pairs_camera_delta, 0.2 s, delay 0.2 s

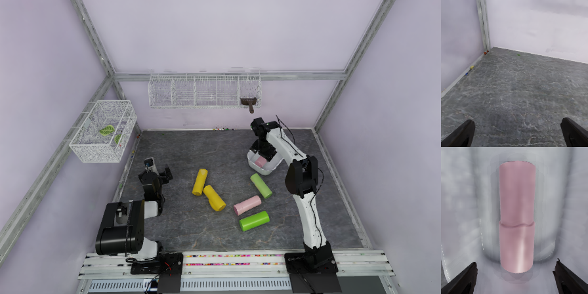R 225 46 1012, 13 49 86, 75 52 -41, 75. L -310 105 923, -23 -54 81, 96 -25 10, 92. Camera 896, 0 -63 -78

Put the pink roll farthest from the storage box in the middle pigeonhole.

R: position x=+3 y=+21 z=+29 rotation rx=-1.6 ry=-0.7 rz=-0.8 grip=+1 | L: position x=+0 y=+0 z=+0
